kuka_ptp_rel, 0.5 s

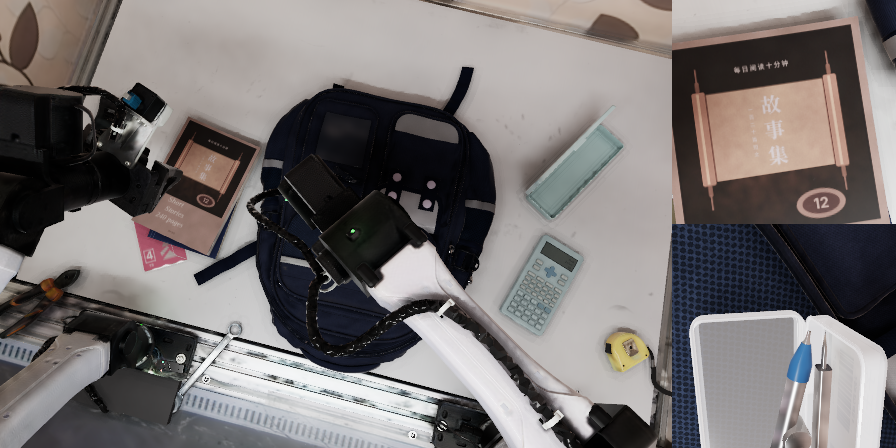R joints 54 110 94 -69 9 -3, 246 -8 128, 19 0 -98, 83 -54 16, 21. L joints 3 65 54 -52 11 20, 270 286 169, 46 -17 -87, -34 -94 1, 53. Camera 154 1 749, 16 4 -99, 24 -97 0

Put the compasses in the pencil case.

R: PTP_REL {A1 -7.33, A2 -1.24, A3 2.28, A4 -3.15, A5 -0.67, A6 6.86}
R: GRIP(18.5)
L: GRIP(53.7)
